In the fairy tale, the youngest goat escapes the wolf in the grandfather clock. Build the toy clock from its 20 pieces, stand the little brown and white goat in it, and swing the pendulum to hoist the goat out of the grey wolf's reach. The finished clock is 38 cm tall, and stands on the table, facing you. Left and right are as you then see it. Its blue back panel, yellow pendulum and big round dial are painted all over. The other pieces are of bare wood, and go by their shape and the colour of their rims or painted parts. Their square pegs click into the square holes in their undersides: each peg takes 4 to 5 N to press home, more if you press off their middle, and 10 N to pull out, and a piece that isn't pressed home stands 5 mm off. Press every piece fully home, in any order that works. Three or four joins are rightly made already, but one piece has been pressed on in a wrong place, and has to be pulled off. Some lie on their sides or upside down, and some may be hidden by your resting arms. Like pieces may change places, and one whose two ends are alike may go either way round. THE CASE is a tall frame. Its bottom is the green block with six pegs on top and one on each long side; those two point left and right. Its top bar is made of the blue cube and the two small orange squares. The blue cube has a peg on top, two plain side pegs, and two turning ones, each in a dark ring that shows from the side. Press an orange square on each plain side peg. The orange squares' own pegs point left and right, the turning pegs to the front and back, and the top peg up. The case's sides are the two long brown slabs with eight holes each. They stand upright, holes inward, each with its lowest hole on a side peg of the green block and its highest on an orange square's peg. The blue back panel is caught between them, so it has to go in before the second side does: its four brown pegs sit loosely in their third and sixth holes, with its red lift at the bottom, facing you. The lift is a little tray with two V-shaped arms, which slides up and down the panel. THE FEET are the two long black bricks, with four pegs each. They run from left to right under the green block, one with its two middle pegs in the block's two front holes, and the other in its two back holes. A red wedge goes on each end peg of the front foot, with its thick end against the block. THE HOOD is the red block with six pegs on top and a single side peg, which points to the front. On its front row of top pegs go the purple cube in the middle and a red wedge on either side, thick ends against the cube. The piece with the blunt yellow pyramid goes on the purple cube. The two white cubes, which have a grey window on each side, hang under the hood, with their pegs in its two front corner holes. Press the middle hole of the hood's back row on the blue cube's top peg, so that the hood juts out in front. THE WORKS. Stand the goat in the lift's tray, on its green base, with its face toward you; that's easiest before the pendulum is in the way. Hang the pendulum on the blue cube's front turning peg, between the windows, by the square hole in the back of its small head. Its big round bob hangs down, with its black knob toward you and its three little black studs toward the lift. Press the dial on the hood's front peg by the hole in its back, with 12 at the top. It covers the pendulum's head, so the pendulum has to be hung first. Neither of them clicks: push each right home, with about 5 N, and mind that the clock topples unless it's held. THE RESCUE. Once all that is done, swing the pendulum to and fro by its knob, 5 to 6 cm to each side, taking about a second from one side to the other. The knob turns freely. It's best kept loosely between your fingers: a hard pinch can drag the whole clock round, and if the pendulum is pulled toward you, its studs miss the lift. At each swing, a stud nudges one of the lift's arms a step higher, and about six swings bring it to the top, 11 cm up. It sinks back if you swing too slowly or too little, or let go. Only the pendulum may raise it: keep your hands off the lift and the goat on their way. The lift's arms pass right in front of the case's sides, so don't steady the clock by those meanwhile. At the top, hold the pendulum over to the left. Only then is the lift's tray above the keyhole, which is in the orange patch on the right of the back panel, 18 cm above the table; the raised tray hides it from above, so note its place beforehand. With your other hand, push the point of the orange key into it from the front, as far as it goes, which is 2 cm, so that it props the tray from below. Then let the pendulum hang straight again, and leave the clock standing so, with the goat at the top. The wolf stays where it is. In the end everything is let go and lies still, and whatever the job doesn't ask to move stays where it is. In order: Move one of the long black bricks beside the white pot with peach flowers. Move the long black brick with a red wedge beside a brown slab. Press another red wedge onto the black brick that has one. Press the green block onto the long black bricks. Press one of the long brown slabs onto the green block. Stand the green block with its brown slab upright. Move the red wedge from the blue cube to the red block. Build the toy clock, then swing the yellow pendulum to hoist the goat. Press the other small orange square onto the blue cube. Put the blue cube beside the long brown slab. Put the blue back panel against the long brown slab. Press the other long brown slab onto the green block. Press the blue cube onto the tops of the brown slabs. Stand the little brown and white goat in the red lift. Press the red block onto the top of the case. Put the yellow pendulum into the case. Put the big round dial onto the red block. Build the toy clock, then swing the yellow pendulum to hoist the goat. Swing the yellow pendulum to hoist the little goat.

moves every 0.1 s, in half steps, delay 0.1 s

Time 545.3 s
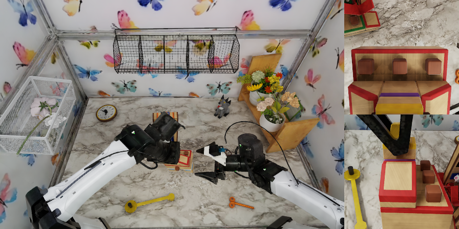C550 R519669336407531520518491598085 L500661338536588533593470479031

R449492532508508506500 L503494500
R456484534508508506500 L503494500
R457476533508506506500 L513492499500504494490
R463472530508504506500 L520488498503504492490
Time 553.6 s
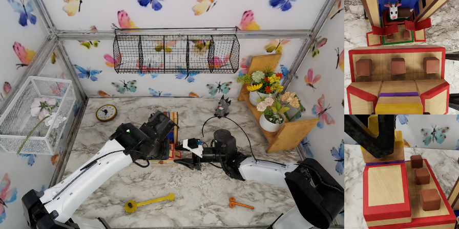C550 R501674348403520515513488599050 L487661343515589543599486494031

R487480503511498506500 L558500475490524480490
R487480503512498505500 L558500475490524480490
R487480503511498506500 L558500475490524480490
R487480503511498506500 L558500475490524480490
R487480503511498506500 L558502475490524480490
R487480503511498506500 L558500475490524480490
R487480503512498505500 L558502475490524480490
R487480503512498505500 L558502475490524480490
R487480503511498506500 L558502475490524480490
R487480503511498506500 L558502475490524480490
R487480503511498506500 L558502475490524480490
R487480503511498506500 L558502475490524480490
R487480503511498506500 L558502475490524480490
R487480503511498506500 L558502475488524481490
R487480503511498506500 L558502475488524481490
R487480503511498506536 L558502475490524480490
R487480503512498505536 L558502475490524480490
R487482506512500505520 L560502474488524481490
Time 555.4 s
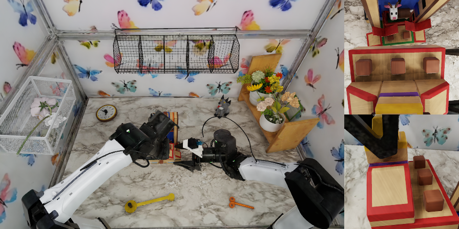C550 R501673347403519514511488599075 L488661343517589543599485492031

R491486508510502505500 L545504479490518485490
R501496516507506502500 L490512498493498504490
R506500522506510500500 L467520505495488512490
R506500522504510499500 L467520505494488514490
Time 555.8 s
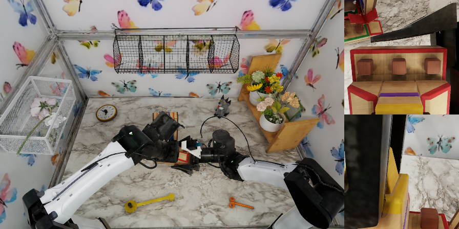C550 R499671345402516510508485599085 L499659339535586537593471479031

R506500522504510499500 L467520505494488514490
R526496520504508499500 L467520505494488514490
R546492518504508499500 L467520505494488514490
R543494515504508499500 L467520505494488514490
R553494512503510497500 L464522505495488515490
R553500509502510496500 L459530499493488519490
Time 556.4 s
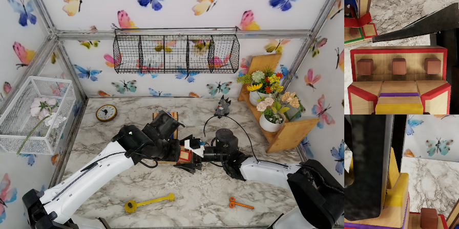C550 R501669345402515510508484598085 L501657339538585538592469478031

R556504509502510496500 L459532499492490521490
R545506508502508496500 L460532498492490521490
R541510509500508494500 L460532498492490521490
R538510509500508494500 L460530498493490519490
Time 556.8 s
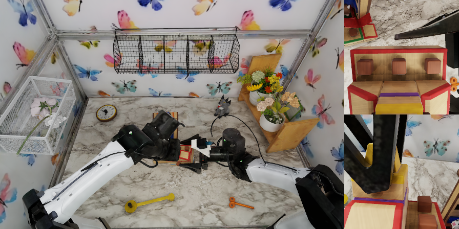C550 R506668345402514511508484598085 L501657340538585538592468479031

R541508509500508494500 L460528498493490519490
R537512502498506494500 L464524502496490517490
R535514501498506494500 L466524501496492517490
R535514501498506494500 L466524501496492517490
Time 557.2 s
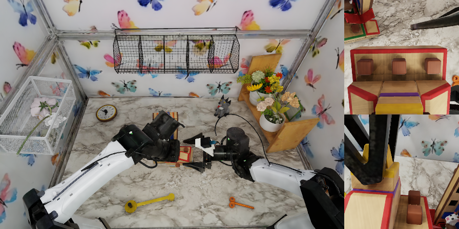C550 R510667345402514512509483598085 L500658339536586536593469480031

R532514503498506494500 L466524501496492517490
R525516504498506494500 L466524504496492517490
R521518505498506494500 L464524502496492517490
R520518504498506494500 L464524502496492517490
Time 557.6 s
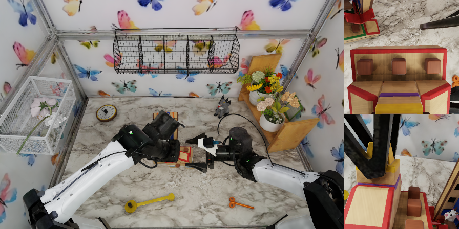C550 R511666345402514512509483598085 L500658339536586536593469480031

R518518505498506494500 L466524504498492518490
R518518505498506494500 L467524502498492518490
R518518505498508494500 L467522502496492517490
R518516505498508494500 L467522502496492517490
R518518505498508494500 L467522502496492517490
R519516507498508494500 L467522502498492515490
R519516507498508494500 L467522502498492515490
R519516507498508494500 L467522502498492515490
R518516505498508494500 L467522502499492517490
R518516505498508494500 L467522502499492517490
R514514506499506496500 L470522503498492515490
R512514508499506496500 L470520503498492515490
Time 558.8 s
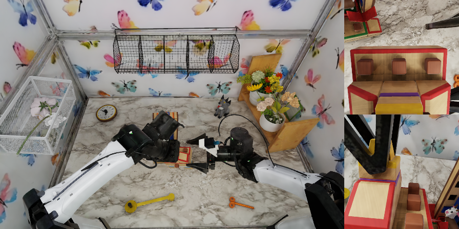C550 R512667345402515512509483598085 L499659339535586536593470480031

R512514508499506496500 L471520504498494515490
R512514508499506496500 L473520503496494514490
R512514508497506497500 L473520503498494513490
R512514508497506497500 L473520503498494513490
R511514506497506497500 L474518501498494513490
R509512508497506497500 L474520501498494513490
R509512508497506497500 L476518503498494513490
R509512508499506496500 L476518503498494513490
R509512508499506496500 L476518503498494513490
R509512508497506497500 L476518503498494513490
R509512508497506497500 L476518503498494513490
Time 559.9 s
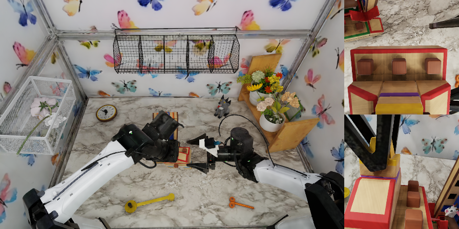C550 R513667345402515512509483598085 L499659339535587536594471481031

R509512508499506496500 L477518502498494513490
R509512508499506496500 L483516502498496510490
R509512508499506496500 L490512501500498506490
R509512508497506497500 L496506504
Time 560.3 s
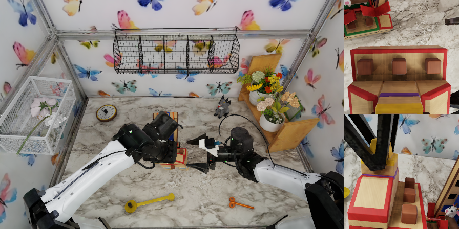C550 R513667345402515512509483598085 L496660338530589535595474483031

R509512508497506497500 L498504507
R508510506497506497500 L498502507
R505510503 L498502507
R505510503 L498502507
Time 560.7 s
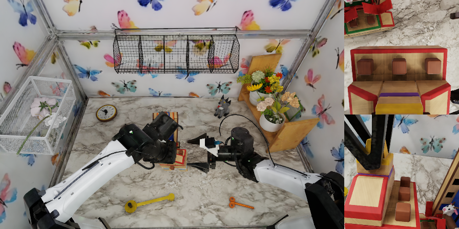C550 R513667345402515513510483598085 L496661338530589534595475483031

R507510502 L498502507
R506510500 L500500508
R506510500 L501498507
R506510500 L502496506
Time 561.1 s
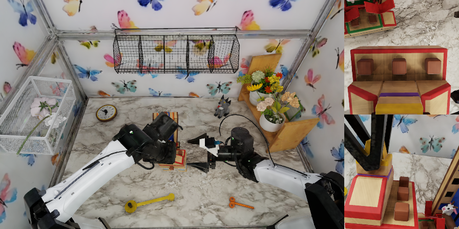C550 R513667346402515513511483598085 L495661338529589534596476484031

R506510500 L502496506
R506508500 L502496506
R504506502 L504496504
R504504502 L504496504
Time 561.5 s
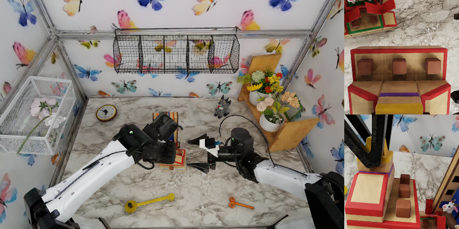C550 R513668345402515514511483598085 L495661338528589535596476484031

R504504502 L504496504
R516488534493514498500 L504496504
R529472565486526496500 L504496504
R546446603479542497500 L504496504
R555424622473552500500 L504498504
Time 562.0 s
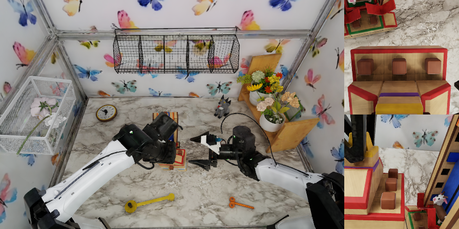C550 R516666351404517520518486597085 L495661338528589535596476484031

R567422620467558502500 L503498503
R576430612463562504500
R582424598465560509500
R584412588469558514500
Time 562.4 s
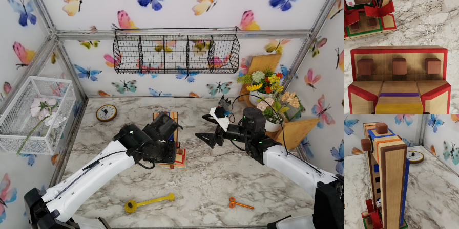C550 R527653370413520545545496589085 L496661339529589536596476483031

R575410572476548516500
R563412559483540517500
R544432541488528516500
R532448530491520514500
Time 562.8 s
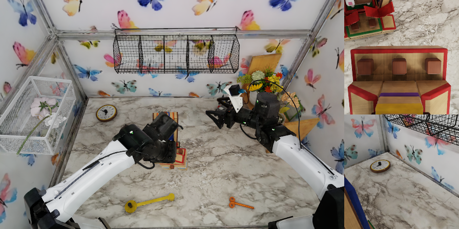C550 R538640382424519563565507576085 L496661339529589536596475483031

R517468519495512510500
R509478513498506507500
R505488509498504504500
R502488509
